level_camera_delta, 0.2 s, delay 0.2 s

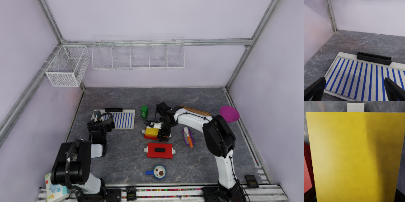R 62 859 452, -27 96 4, 15 0 99, 95. L -293 786 504, -23 30 92, 97 1 24, 95. Camera 894, 1 77 64, 100 -1 0

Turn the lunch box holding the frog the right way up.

R496501504501501502500
